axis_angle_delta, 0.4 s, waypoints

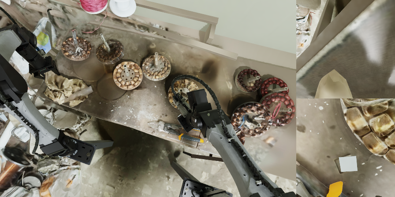R 279 -132 55, 10 13 -99, 79 -61 0, 48. L 281 538 20, -22 -20 -95, 68 -74 -1, 57. Camera 145 -1 762, 23 7 -97, 31 -95 1

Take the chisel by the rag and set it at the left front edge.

right position: 0.6 0.8 -2.6; rotation: 0.02 -0.07 -1.00 0.4; gripper: 4.1
left position: 0.1 0.0 0.9; rotation: -0.92 0.37 0.15 0.2; gripper: 8.4
